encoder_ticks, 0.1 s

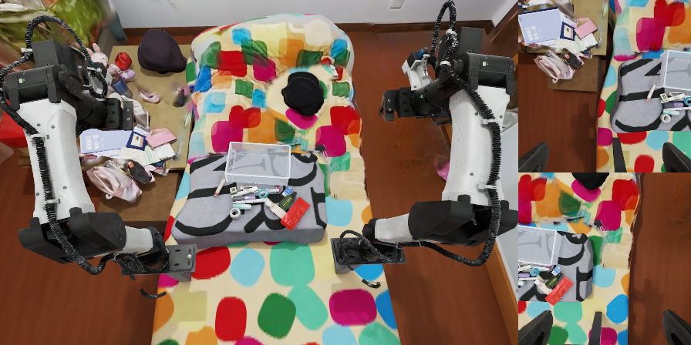R joints -12 77 98 -84 -6 -12, 273 -352 474, 47 1 -88, 1 -100 0, 94. L joints 14 77 98 -84 5 12, 273 362 471, 46 2 -89, 1 -100 -2, 94. Camera -174 21 996, 48 -2 -88, -4 -100 0
1908,2921,3164,1091,1977,1915,94,2205,2923,3161,1091,2107,2188,94

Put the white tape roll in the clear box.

1908,2921,3164,1091,1977,1915,94,2166,2911,3154,1085,2086,2151,58
